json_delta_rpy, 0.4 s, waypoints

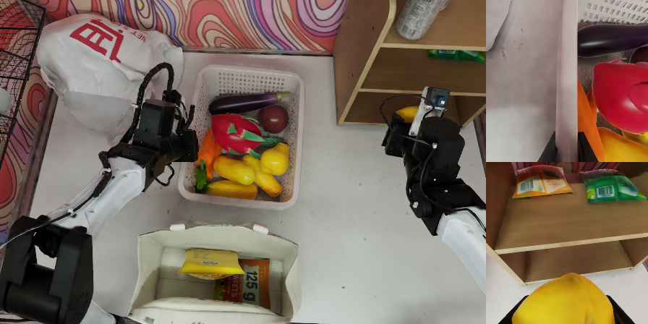R 435 -287 203, 88 -16 -46, -17 -99 2, 60. L 425 175 92, 55 -27 -79, -8 -96 27, 15. Camera 32 44 905, 39 1 -92, 4 -100 1

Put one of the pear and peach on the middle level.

{"right": {"position": {"x": 26.2, "y": -63.5, "z": 58.5}, "rotation": {"roll": 0.4, "pitch": -24.4, "yaw": -2.2}, "grip": 0.61}, "left": {"position": {"x": 0.0, "y": -0.1, "z": 0.1}, "grip": 0.11}}
